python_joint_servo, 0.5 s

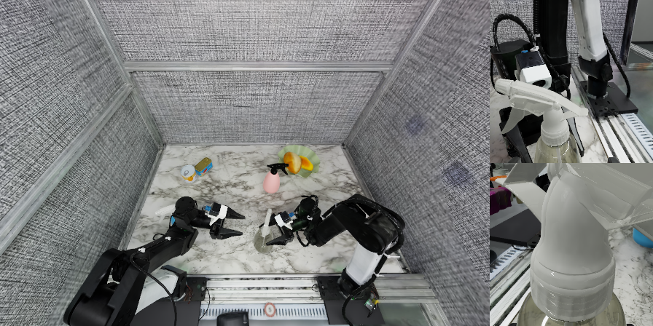R joints 31 108 22 76 -78 -7, 159 -15 110, -33 94 -7, 94 33 -4, 61. L joints -17 72 16 57 81 0, 161 79 205, -16 -99 0, -99 16 0, 50. Camera -55 65 796, 64 0 -77, -1 -100 0
right.servo_j([0.536, 1.881, 0.379, 1.327, -1.357, -0.120])
right.gripper.move(0.061)
left.servo_j([-0.298, 1.257, 0.273, 0.990, 1.419, 0.000])
left.gripper.move(0.050)

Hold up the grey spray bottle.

right.servo_j([0.534, 1.936, 0.384, 1.394, -1.373, -0.129])
right.gripper.move(0.076)
left.servo_j([-0.298, 1.257, 0.273, 0.990, 1.419, -0.005])
left.gripper.move(0.051)
